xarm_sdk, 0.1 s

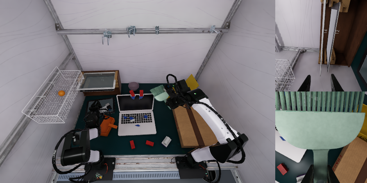R 308 -162 265, 44 24 -86, 50 -87 2, 21. L 385 363 191, 99 14 3, 3 -4 -100, 33. Camera -134 52 890, 66 0 -75, -1 -100 0
right.set_servo_cartesian([308.2, -162.0, 265.0, 178.9, -30.1, 30.4])
right.set_gripper_position(188)
left.set_servo_cartesian([384.8, 362.9, 191.3, -88.5, -2.3, -82.1])
left.set_gripper_position(300)

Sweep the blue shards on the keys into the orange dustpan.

right.set_servo_cartesian([267.3, -121.2, 262.6, 177.5, -29.3, 39.0])
right.set_gripper_position(0)
left.set_servo_cartesian([328.7, 332.9, 157.1, -98.5, -6.7, -76.0])
left.set_gripper_position(335)
